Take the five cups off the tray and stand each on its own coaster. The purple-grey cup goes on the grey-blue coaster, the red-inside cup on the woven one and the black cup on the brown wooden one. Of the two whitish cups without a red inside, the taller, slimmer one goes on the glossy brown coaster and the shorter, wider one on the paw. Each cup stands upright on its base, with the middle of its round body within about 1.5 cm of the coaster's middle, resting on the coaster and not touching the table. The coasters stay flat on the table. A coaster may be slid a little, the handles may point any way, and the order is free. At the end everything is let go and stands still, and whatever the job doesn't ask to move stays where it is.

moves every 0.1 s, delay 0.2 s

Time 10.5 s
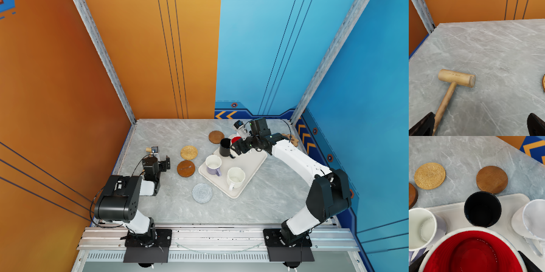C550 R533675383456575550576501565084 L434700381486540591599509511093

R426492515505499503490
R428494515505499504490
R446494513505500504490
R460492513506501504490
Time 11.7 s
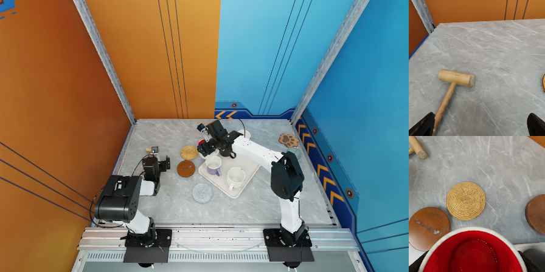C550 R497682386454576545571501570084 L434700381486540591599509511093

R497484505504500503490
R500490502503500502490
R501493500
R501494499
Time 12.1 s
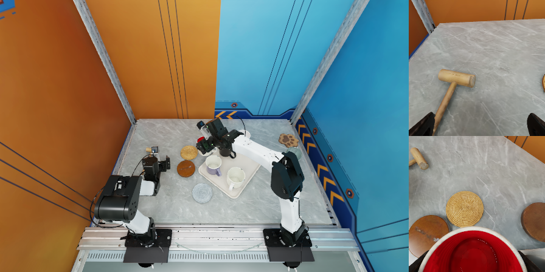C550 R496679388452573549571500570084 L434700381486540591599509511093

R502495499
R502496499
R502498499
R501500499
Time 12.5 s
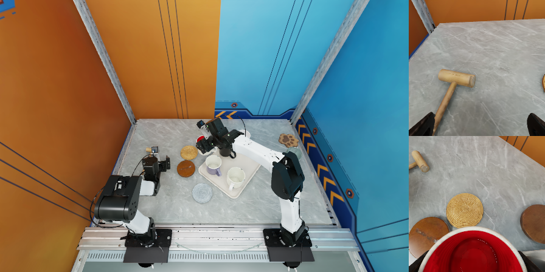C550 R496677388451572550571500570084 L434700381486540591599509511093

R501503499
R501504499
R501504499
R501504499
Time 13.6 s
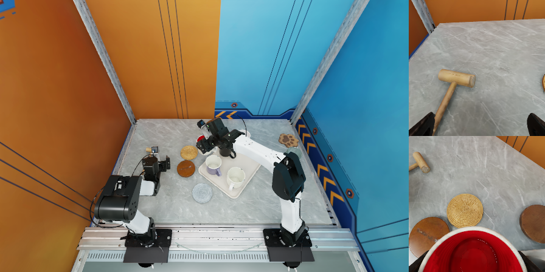C550 R496676389451571550571500570084 L434700381486540591599509511093

R497501501
R489503505
R481505510
R466515518
R456530523
R451555521497500497490
R450572516495500496490
R459572512495500497490
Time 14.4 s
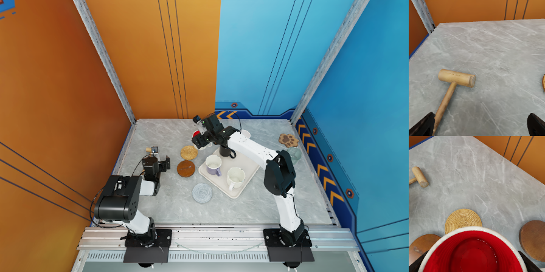C550 R486679397450569553572499570084 L434700381486540591599509511093

R467562512497501499490
R478540509
R483519509
R486505506503501503490
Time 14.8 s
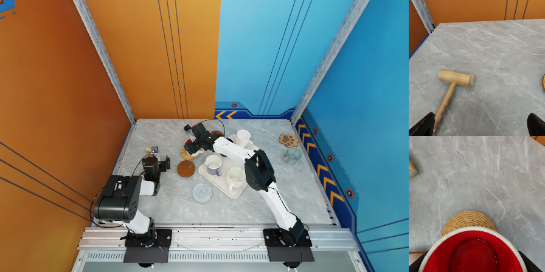C550 R478701400453575547571500570084 L434700381486540591599509511093

R487501504503500503490
R488504502
R490506501
R491508500
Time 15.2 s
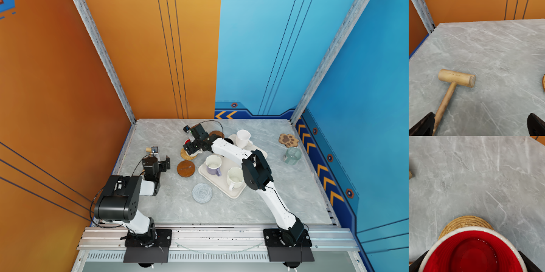C550 R476700401452572550571500570084 L434700381486540591599509511093

R491508500
R491512500
R492516500
R495516501
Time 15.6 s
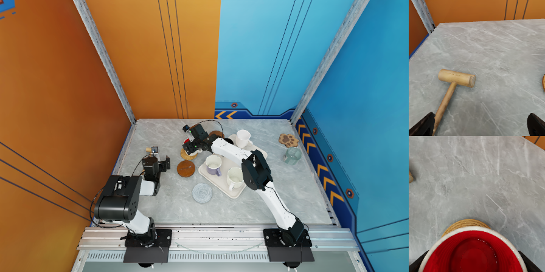C550 R475700402451571550571500570084 L434700381486540591599509511093

R497513502
R498506503500501500514
R500505502499501499511
R502497499499501499510
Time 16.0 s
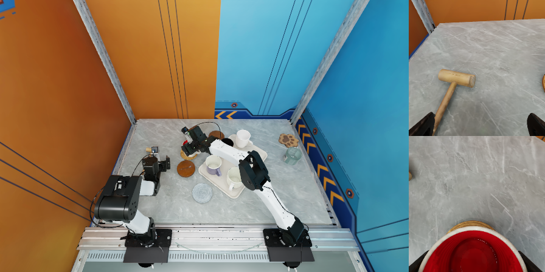C550 R473702402451571551571500570088 L434700381486540591599509511093

R506498494497501497500
R514490486495500495500
R519472481494500494500
R526451473493502494500
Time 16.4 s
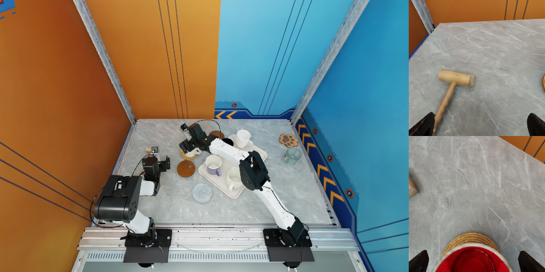C550 R471698404449567553572500570093 L434700381486540591599509511093

R531436468493503493500
R544442456491506492484
R555459444489507491484
R566488432485509488477
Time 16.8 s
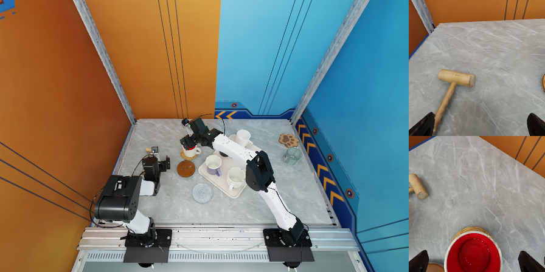C550 R476677399449566555573500568086 L434700381486540591599509511093

R570508429483510486486
R570522431483511486479
R571528432483512486486
R572531432484513486484
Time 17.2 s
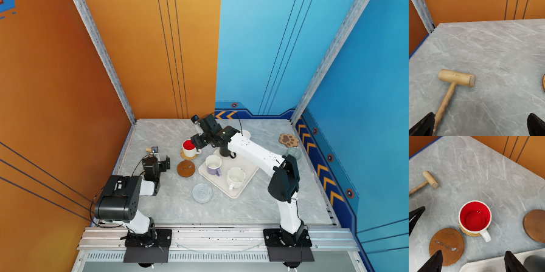C550 R493666380456572553578502562057 L434700381486540591599509511093

R572530432485513487491
R572534432485512487495
R573538432485512487500
R570545436486511487500
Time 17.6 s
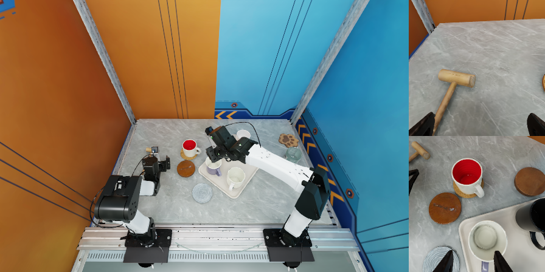C550 R510669361465579551584503553042 L434700381486540591599509511093

R567550439486510487500
R553549453488508488500
R541547466490506488500
R528537478492504489500
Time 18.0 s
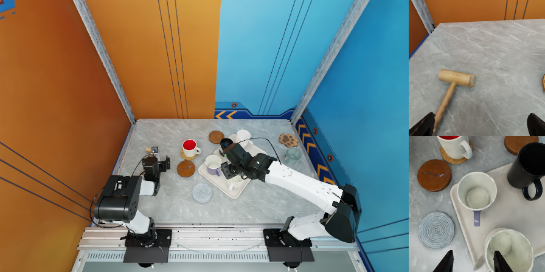C550 R526676345471583547589504546042 L434700381486540591599509511093

R522529484493503490500
R518520488494502492500
R518519489495502492500
R518519488494501492500
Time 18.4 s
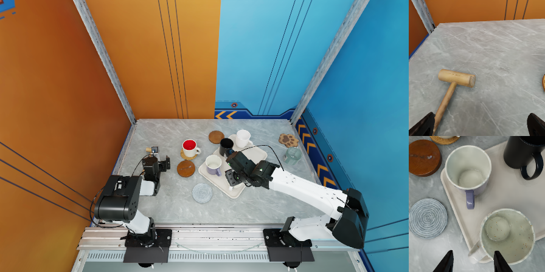C550 R528681342474585546590504543042 L434700381486540591599509511093

R519519488494501491500
R517517489494501492500
R514512491496501493500
R510508494497500495500
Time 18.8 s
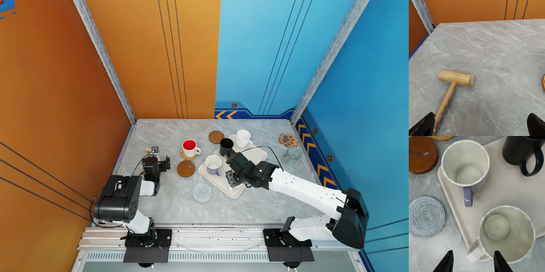C550 R530684341477587544590502543042 L434700381486540591599509511093

R506504496498500497500
R503501498
hold
hold
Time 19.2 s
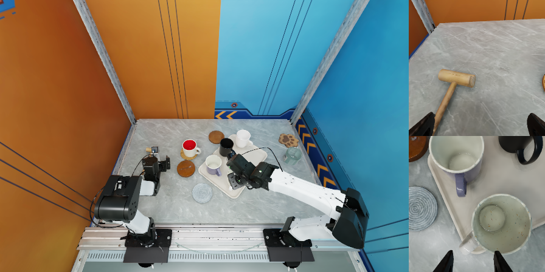C550 R533686339481589542591499542042 L434700381486540591599509511093

hold
hold
R498501502 L510499499498503501493
R498503503 L520497498496506501493
R495511508501502501500 L540493497490513503482
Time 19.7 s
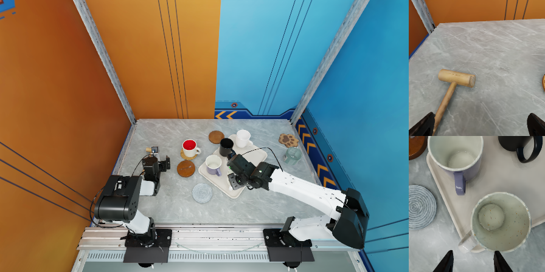C550 R533686339482589541591499542042 L434700380486540590599509511090

R492518512502503501500 L556487497486520504485
R489528518502504501500 L566485496481526506477
R486534523502505502500 L568492491476530508484
R486534525502505502500 L568503484470533510478
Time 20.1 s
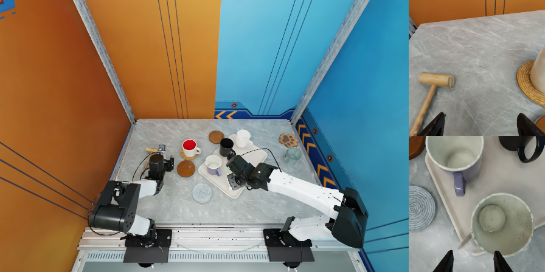C550 R532690340483589542591498542042 L449694381500547588599512494065

R487530526503505503500 L567508480468535511486
R489520522503504504500 L567509477467536511490
R491513517503503504500 L568511475466537512500
R494506512503502503500 L570510472466536511500
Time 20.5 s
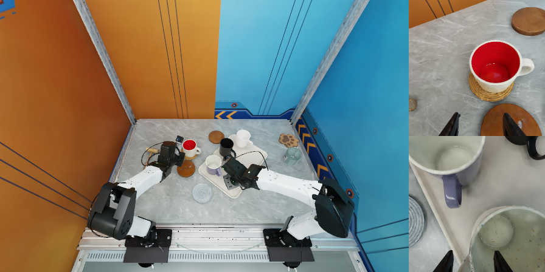C550 R529700346484589542592498539042 L474689381525569569588514454042

R496504509502502502500 L570506470468535511500
R498505506 L555506470474527509500
R500506505 L540506471479520507500
R500506505 L517509474485512506500
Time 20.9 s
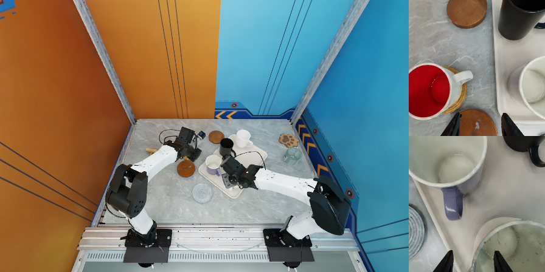C550 R528700347482588544592499538042 L495688380535583543569507428041

R500506505 L506507482489507504500
R501505504500501500460 L501505487493504502500
R501503503500501500460 L502502492495503501500
R500500502500501500481 L503501494497502500500
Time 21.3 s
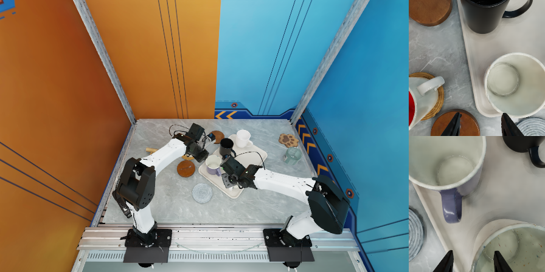C550 R528701348483588544593499537019 L498689375535589531563502423041

R500500501500500500490 L503500496498502500500
R500490501499500499490 L503500497
R500481500498500499490 L503500498
R511466508498501499490 L503501498
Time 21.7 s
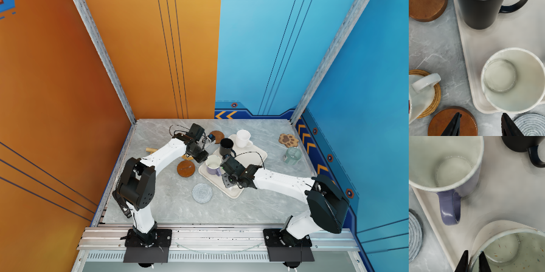C550 R529701348484588544593499537011 L498689374535589528562501422041

R519451516499502501490 L502501499
R537444531502505502490
R550442539504505503490
R560448543504506502490
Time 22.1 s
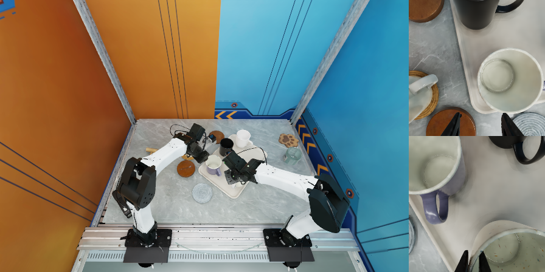C550 R536696353489591540595498530011 L499690373535589528562500421041

R563454544503505501490
R561460544503504501490
R559464545504504502490
R559470546503504501490
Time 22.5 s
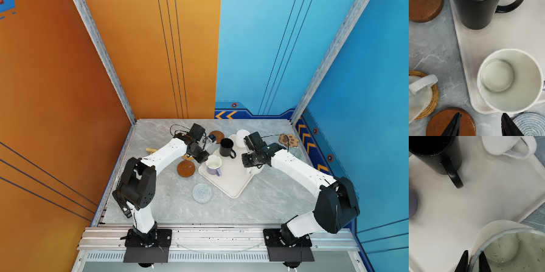C550 R563684370496590543599499512011 L499690373535589528562500421041

R559473547503504501490
R559472549504504501490
R559471551505505501490
R560471551506505501490
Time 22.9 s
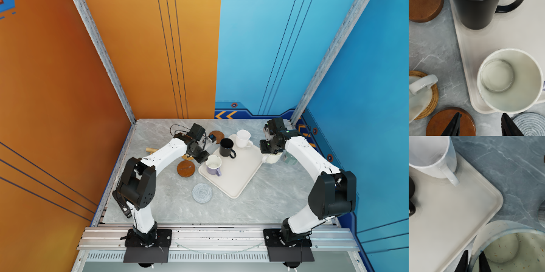C550 R584682383501591541600499500011 L499690373535589528562500421041

R561473551506505501490
R559475548505503500490
R556477546505502500490
R541478536504500500490
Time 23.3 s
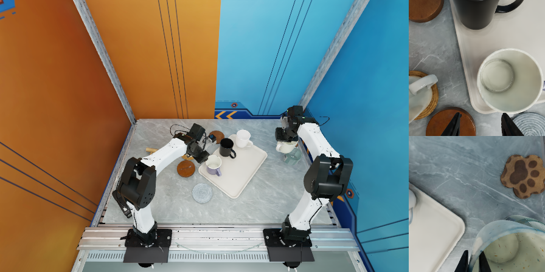C550 R607679399506591542599499487011 L499690373535589528562500421041

R527479526504498500490
R508480513504496501490
R497479506504495501490
R491479504505495501490
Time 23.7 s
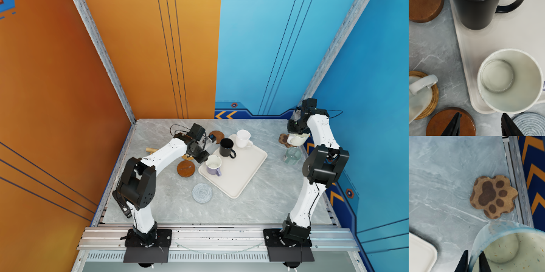C550 R623679408509591540598498481011 L499690373535589528562500421041

R492478505505495500490
R493477507506495500490
R494477508507496499490
R495479508507496499490
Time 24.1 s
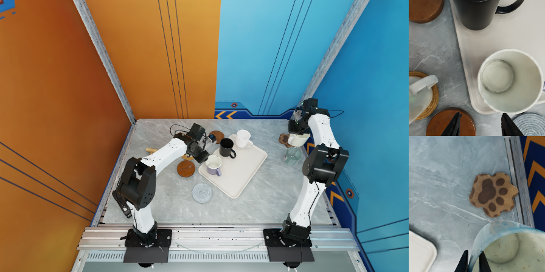C550 R622679407508592539598499482011 L499689373535589528562500421041

R495485505505497499490
R496487504504498499490
R497488504504499499490
R498489503504500500490
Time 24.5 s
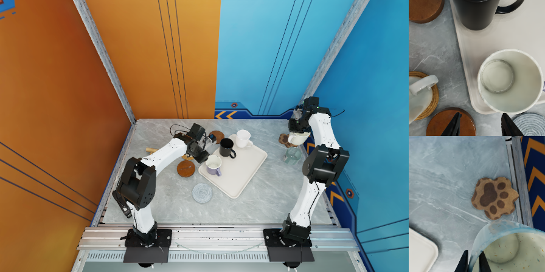C550 R621677408507591542599500485011 L499689373535589528562500421041

R500491501
R501492500
R501493500
R501496500
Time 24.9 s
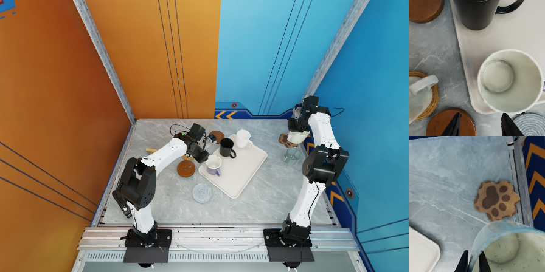C550 R621676409506590544599500486011 L499689373535589528562500421041

hold
R501503499
R501503499
R501503499
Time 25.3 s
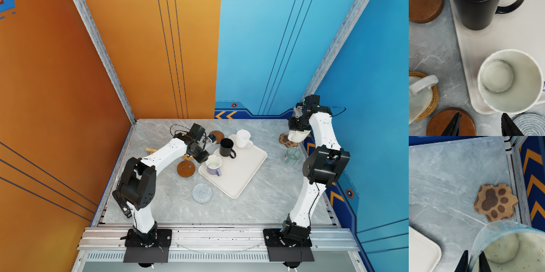C550 R621674409507589546599500485011 L499690373535589528562500421041

R501503499
R501503499
R501503499
R501503499
R500503499
R500503500 L501501501
R501503501 L502502502
R503504507 L508508506500501500500
R505505512 L513512511501502499500
R509514523 L520518515502503498500
R512528532 L526518518503503497500
R514555534495499501490 L527514519504503497500
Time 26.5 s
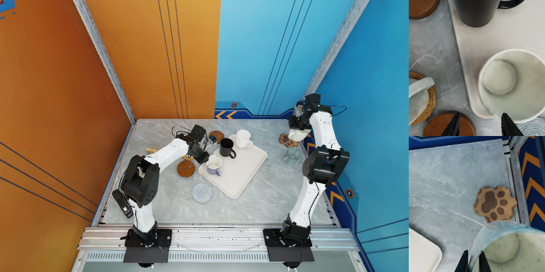C550 R621671412508587549599499485011 L501696375534591525561499421041

R515574531494500501490 L525511518504503497500
R513574522494500501490 L518505515504502497500
R511564518497499500490 L513500511504501497500
R508543513 L509495508503501498500
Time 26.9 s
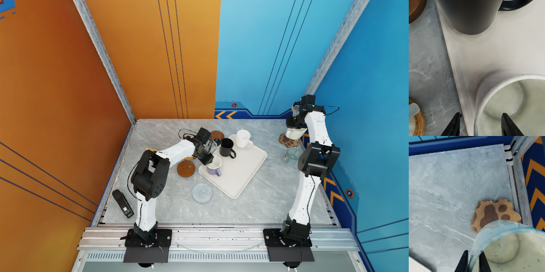C550 R625687422507589545599500485011 L507704379535590525559499419041

R506529511 L507493505502501498500
R505519509 L506493504
R504518506 L507492504
R503519503 L507492504
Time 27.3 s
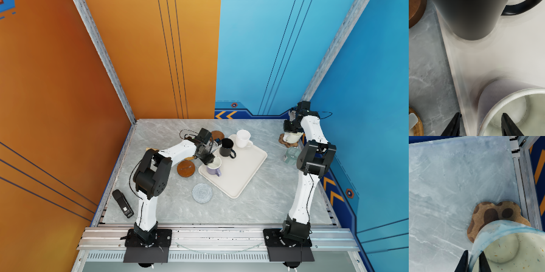C550 R626694424507588546599500485011 L507705379536590526559500419041

R503520501497499500490 L507492504
R503521500497499500490 L506493502502501499460
R502521500497499500490 L504496500501501499460
R503523501497499500490 L502498499500500499482
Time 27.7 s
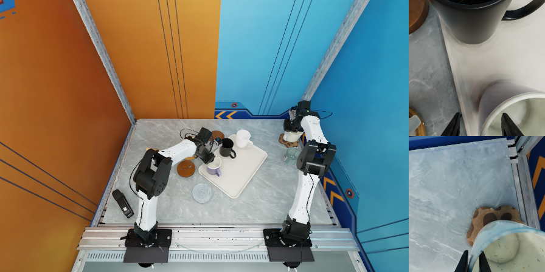C550 R626694425507588547599500485011 L508703380537589527559500419018

R503521502497499500490 L501498500500500499490
R502515503 L501489500499500500490
R502508503 L501480500499500501490
R501502503501500500531 L495458492499503501490
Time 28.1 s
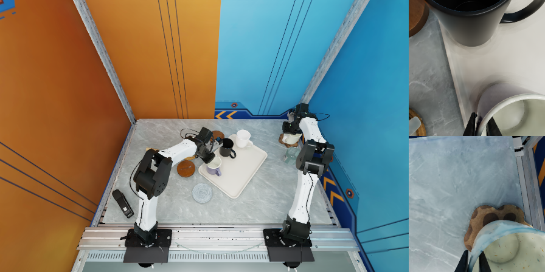C550 R627701425507589544599500486011 L509703380536590526558500419011

R501502503500500500531 L489438486501506500490
R501503501500500500523 L473433468501512499490
R499505497 L460428453502517497490
R498499492496500501500 L449442439503521496490
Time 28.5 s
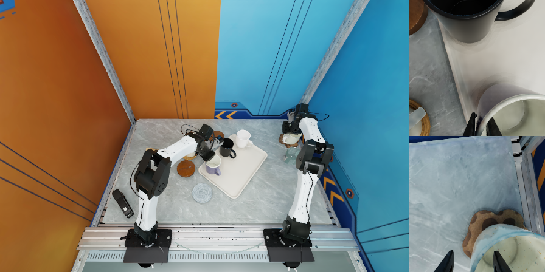C550 R627699427508587548599499486041 L507695377534592522555500416011

R497491487495500502500 L442465431501523497490
R496468481495500502500 L446499431499523498490
R495448477496499502500 L454520436498523498490
R478434473498495502509 L469525452499518497490
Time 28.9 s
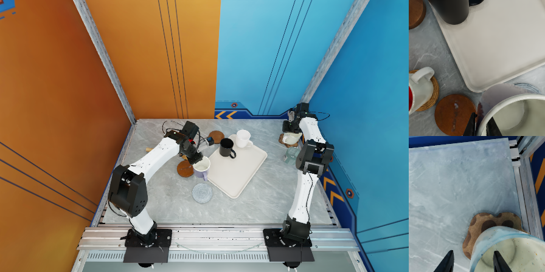C550 R628697427508588548599499486041 L489681359539590518539501408011

R461429469500491502509 L482519468501514496490
R436442462500486502523 L496503486503510494490
R416455461502482503519 L502494495504506493490
R400478462502479503529 L503490499504503494490
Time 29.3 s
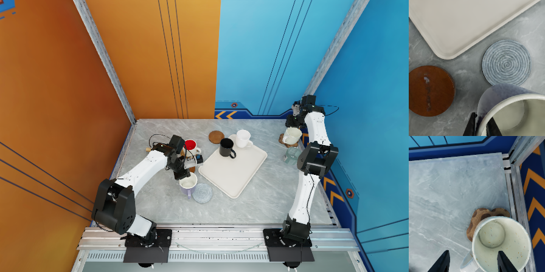C550 R623677422507585551599498490057 L480692346539592507525497403011

R400490469505478503519 L502491498503502494490
R406500474507480502517 L501491496502501495490
R411505476508481502507 L501491495501500495490
R417511480509483502500 L501493496500500496490
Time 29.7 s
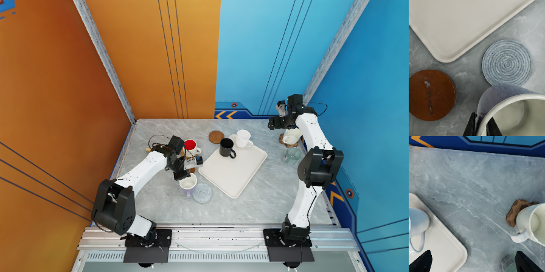C550 R591673410493585552599500513089 L480691347541591509522500403011

R421515482510485503500 L501496497
R444517489508490503500 L500500497
R465517494507495503500 L500502497
R485505500506499503500 L499502498
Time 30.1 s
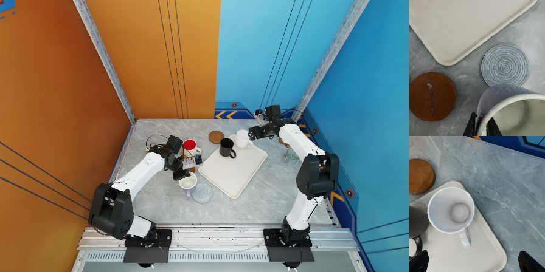C550 R566681403482582554594499533092 L481689347544589510522500402011

R494498501504501502500 L499502498
R497491500503502502500
R498492498
R498493496
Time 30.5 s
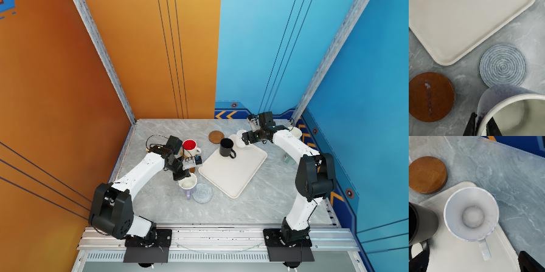C550 R563684404480579558594498535092 L481689346544589509522499402011

R499494495
R499496494
R499498495
R498502495
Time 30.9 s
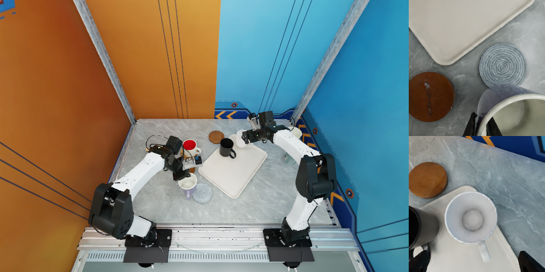C550 R563682404479578559594499534092 L481689346544589509522499402011

R498506496
R499506496
R500505497
R501503498
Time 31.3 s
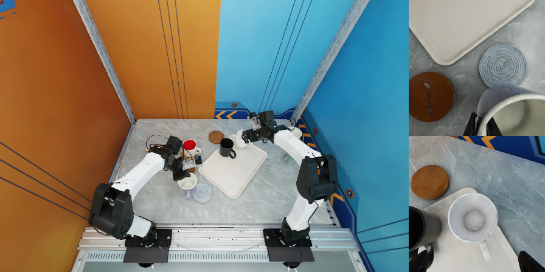C550 R562682403479578559594500533092 L481689346544589509522499402011

R500502499
hold
hold
hold
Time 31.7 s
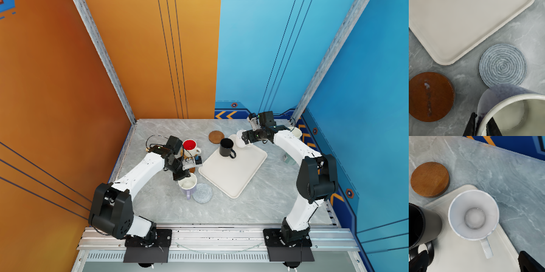C550 R562682403479579558594500533092 L481689346544589509522499402011

R500503501 L502500500
R500505501 L504500500
R500514501 L515502498
R500521501 L524503497
R499534504 L536511496
R498543508 L540519497
